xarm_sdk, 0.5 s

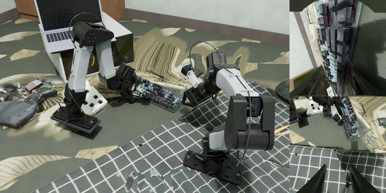R 174 -147 207, 25 56 -79, 91 -41 0, 55. L 345 172 38, 76 -13 -64, -63 11 -77, 72. Camera -584 -310 822, 71 33 -62, 42 -91 0
right.set_servo_cartesian([174.1, -147.0, 207.1, -179.7, -37.6, 65.5])
right.set_gripper_position(510)
left.set_servo_cartesian([344.7, 172.4, 38.5, -129.8, 0.0, -99.9])
left.set_gripper_position(662)

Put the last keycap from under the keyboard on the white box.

right.set_gripper_position(516)
left.set_servo_cartesian([297.8, 181.8, 62.2, -133.1, 0.1, -99.5])
left.set_gripper_position(661)
